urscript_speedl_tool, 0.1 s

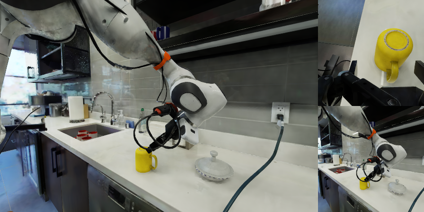R -25 226 531, -65 67 35, 46 -2 89, 89. Camera 359, 0 9 100, 100 0 0

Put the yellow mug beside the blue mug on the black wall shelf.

speedl(in_tool([-0.068, -0.013, -0.033, -0.29, 0.74, 0.18]), a=5)
rq_move(0)
